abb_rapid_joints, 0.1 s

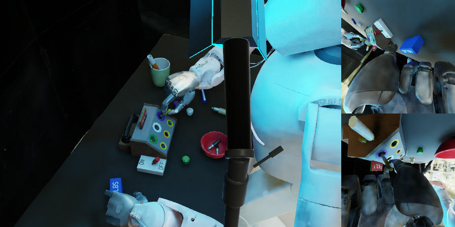R joints 66 -45 -7 88 -120 -34 3, 458 -22 103, 27 61 -75, -65 -45 -61, 8, tips -37 -93 192, -34 -105 191, -20 -80 96, 0 -81 91, 19 -87 80. L joints -2 -52 88 97 -104 18 -6, 453 328 90, 23 -52 -82, 91 41 0, 53, tips -47 70 200, -46 134 200, -19 77 100, 2 78 95, 21 84 84. Camera 150 739 984, 25 -63 -73, -93 -36 0
T_ROB_R: MoveAbsJ [66.5,-44.9,-7.2,87.5,-120.0,-34.4,3.0], vmax, fine, tool0;
T_ROB_R: g_MoveTo 7.6;
T_ROB_R: Set_thumb [-36.5,-93.0,192.0];
T_ROB_R: Set_index [-34.1,-104.9,191.4];
T_ROB_R: Set_middle [-19.6,-80.3,96.3];
T_ROB_R: Set_ring [0.3,-80.7,91.0];
T_ROB_R: Set_little [18.6,-86.9,80.2];
T_ROB_L: MoveAbsJ [-1.5,-51.7,88.3,97.2,-104.4,17.7,-6.0], vmax, fine, tool0;
T_ROB_L: g_MoveTo 53.1;
T_ROB_L: Set_thumb [-47.5,70.0,200.1];
T_ROB_L: Set_index [-45.7,133.7,200.2];
T_ROB_L: Set_middle [-19.4,76.9,99.8];
T_ROB_L: Set_ring [2.4,77.9,94.7];
T_ROB_L: Set_little [20.5,83.7,84.0];

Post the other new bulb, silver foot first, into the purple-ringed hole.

T_ROB_R: MoveAbsJ [65.9,-42.9,-7.1,84.2,-119.4,-35.4,4.3], vmax, fine, tool0;
T_ROB_R: g_MoveTo 0.0;
T_ROB_R: Set_thumb [-36.7,-92.6,192.3];
T_ROB_L: MoveAbsJ [3.9,-49.5,85.4,96.1,-104.8,18.9,-9.9], vmax, fine, tool0;
T_ROB_L: g_MoveTo 56.2;
T_ROB_L: Set_thumb [-47.2,70.6,200.0];
T_ROB_L: Set_ring [2.4,78.0,94.7];
